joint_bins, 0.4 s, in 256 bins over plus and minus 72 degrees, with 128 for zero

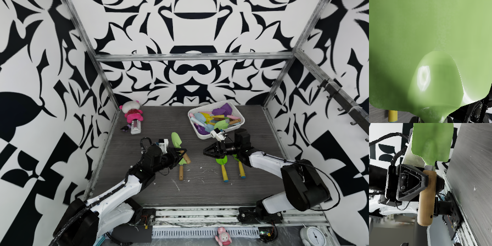R joints 20 85 38 24 -74 56, 248 -45 195, -7 99 -11, 19 -9 -98, 38. L joints -34 59 26 16 20 -81, 253 64 186, 55 -78 -29, 13 -26 96, 22. Camera -120 64 884, 63 -1 -78, -1 -100 0

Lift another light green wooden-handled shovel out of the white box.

120 134 153 68 134 70 102 135 134 153 71 122 161 0
